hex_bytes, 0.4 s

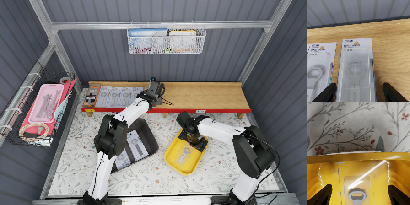R 202 863 403, 14 98 14, 79 -3 -61, 87. L -22 778 661, -5 68 73, 99 11 -4, 76. Camera 902, -1 78 62, 100 1 0

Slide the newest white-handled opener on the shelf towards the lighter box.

7FE7FC8C480D8017F61188757E48A382A80A82830B
